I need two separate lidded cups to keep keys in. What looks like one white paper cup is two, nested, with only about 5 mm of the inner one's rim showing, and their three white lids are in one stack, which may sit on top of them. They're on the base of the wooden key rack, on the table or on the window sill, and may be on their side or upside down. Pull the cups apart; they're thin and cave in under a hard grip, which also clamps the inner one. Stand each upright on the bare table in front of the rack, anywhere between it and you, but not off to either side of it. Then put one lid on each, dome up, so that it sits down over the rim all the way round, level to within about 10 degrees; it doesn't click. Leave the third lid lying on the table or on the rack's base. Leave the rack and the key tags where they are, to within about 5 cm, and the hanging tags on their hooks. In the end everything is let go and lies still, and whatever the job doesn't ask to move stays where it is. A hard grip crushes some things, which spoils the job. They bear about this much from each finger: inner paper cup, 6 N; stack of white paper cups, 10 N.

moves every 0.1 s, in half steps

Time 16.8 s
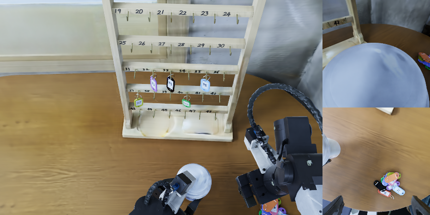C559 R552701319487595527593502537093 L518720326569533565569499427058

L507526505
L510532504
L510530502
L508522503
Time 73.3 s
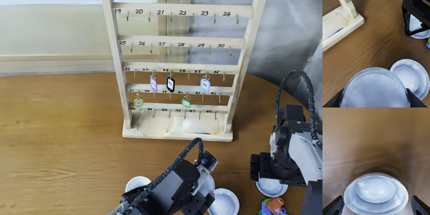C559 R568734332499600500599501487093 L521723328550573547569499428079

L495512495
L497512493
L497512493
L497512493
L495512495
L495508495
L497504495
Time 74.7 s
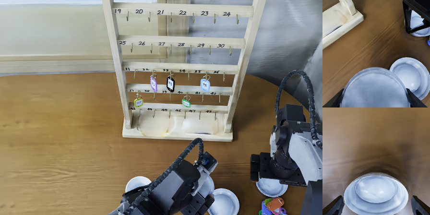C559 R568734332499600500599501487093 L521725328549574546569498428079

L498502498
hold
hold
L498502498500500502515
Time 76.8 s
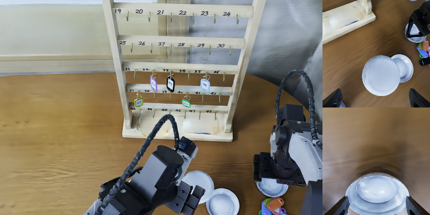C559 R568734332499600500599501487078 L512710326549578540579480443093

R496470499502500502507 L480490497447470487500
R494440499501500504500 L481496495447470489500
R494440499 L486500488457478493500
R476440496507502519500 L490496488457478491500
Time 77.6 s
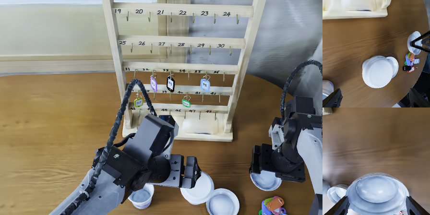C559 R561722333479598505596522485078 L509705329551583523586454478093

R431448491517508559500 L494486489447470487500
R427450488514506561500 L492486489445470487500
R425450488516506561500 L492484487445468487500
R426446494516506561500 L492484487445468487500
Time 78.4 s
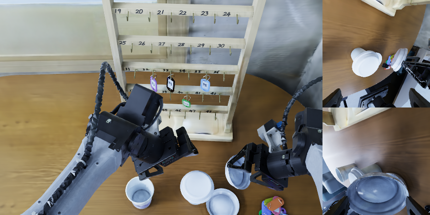C559 R543712330433572518570569483078 L507698331558581506577442526093

R432436505524510563500 L494482485443468487500
R434432505524510563500 L497480483444470485500
R434430507524508563500 L498480486444470485500
R438430508526506561500 L501478484442468484500
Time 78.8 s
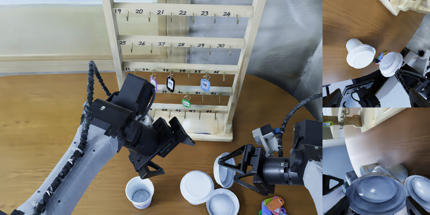C559 R535707330418551526548586483078 L507695332564577499567445549093

R438430508527504559500 L505476485442468484500
R446434507526504551500 L509476483442468484500
R456434509525502545500 L511476484442468484500
R464434510524502538500 L511476484442468484500
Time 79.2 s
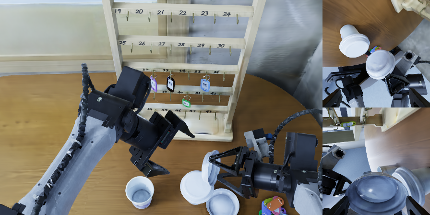C559 R528703329411531533527595485078 L509691332570571494554453569093

R468438509525500534500 L510476486442468484500
R471442505523500530500 L510474487442468484500
R473442504524498528500 L512474490440466484500
R477442502524498524500 L508482489453476488500
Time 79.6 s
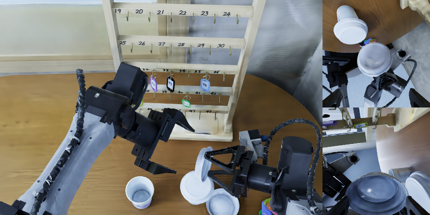C559 R524701330409519536515598486078 L510688332576565491541464584093

R480442501525498520500 L506488489465484492500
R482452497523498518500 L504494490476492496500
R483460495522498516500 L501496492480496497500
R483466493520498515500 L499498492484498497500
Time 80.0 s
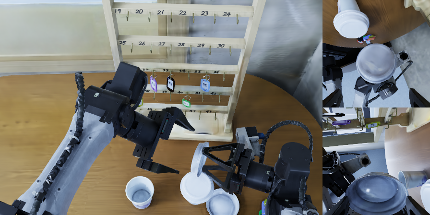C559 R522696331408507538504600491078 L511686332578562490535470589093

R483468491518498513500 L499498492486498498500
R489470492519498509500 L497500491488498498500
R493474493517500507500 L499500492490500498500
R497480493516500503500 L499500496
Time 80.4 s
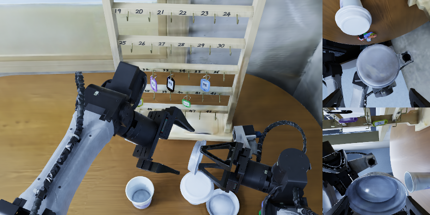C559 R520694332407502537499600494078 L511686331579560488534475591093

R497486491512500502500
R498490489510500500500
R498492489510500500500
R497492491510500500500
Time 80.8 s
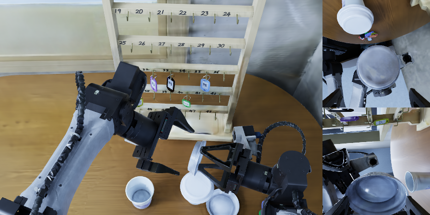C559 R520693331407501537499600495078 L511686330579560486534476591093

R499490494510500500500
R500490498508500499500
R500492498
R500496498
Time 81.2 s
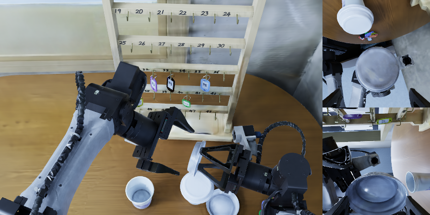C559 R520693330407500537499600498078 L511686330579560486534476591093

hold
hold
hold
hold
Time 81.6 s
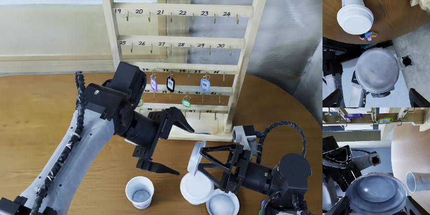C559 R520692330407499537499600499078 L511686330579560486534476591093

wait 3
L516514501
L528526501
L537536498
L529536495
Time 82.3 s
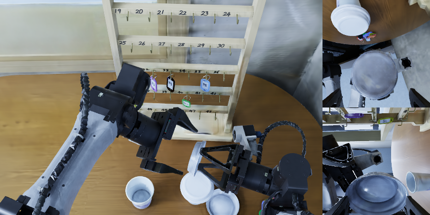C559 R520692330407499537499600500078 L513688331579559487534474590093

L527534496
L522532500497496504500
L522536500497496506500
L521536497497498506500
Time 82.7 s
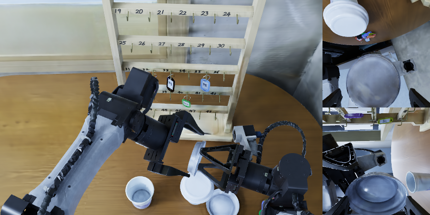C559 R520692330407499537499600499078 L517690331580559487534473590093

L518534499497498506500
L514536500495496505500
L514540498495496507500
L515540496495496507500
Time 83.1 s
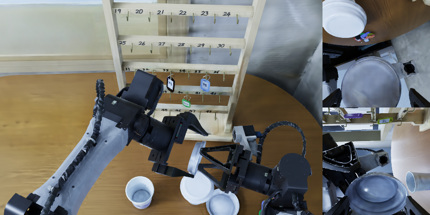C559 R520692330407500537499600499078 L519692331580559488534473590093

L511534498495498507500
L506530499495498507500
L502528498495496507500
L502522498497496506500
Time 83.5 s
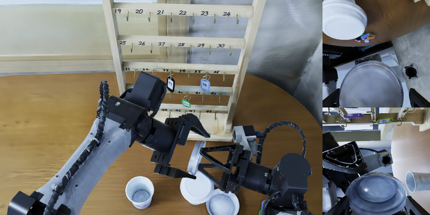C559 R520692330407500537499600499078 L520693331580559487534474590093

L502520498497498506500
L501520496497498506500
L501518496497498506500
L501516496
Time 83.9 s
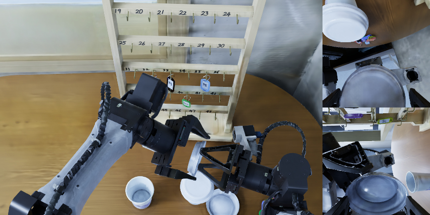C559 R520692330407500537499600499078 L520695330579560487534475591093

L500508498
hold
hold
hold
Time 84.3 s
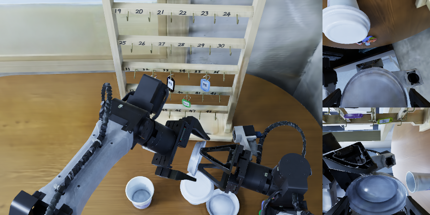C559 R520692330407500537499600499078 L520696330578561487533476591093

L500500500500500500483
L500500500500500500483
L500500500500500500490
L500500500500500500495
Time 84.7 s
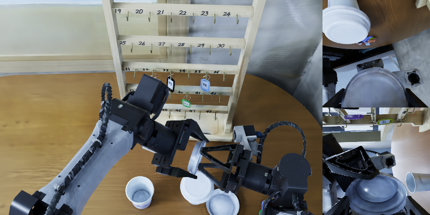C559 R520692330407500537499600499078 L520696330578561487533476591080

L500500500500500500495
L500500500500500500495
L500500500500500500505
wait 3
R500500500500500500516
R500500500500500500516
R500500500500500500510
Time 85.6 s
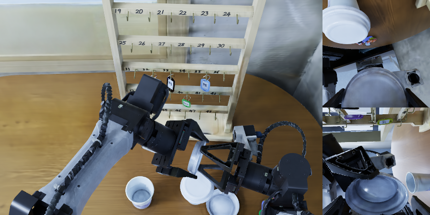C559 R520692330407500537499600499093 L520696330578561488533476591080

hold
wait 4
R522500491500500498500 L472502508506504503500
R543500483503500494500 L443504515512508504500
R546500481503498494500 L441504513511510506500
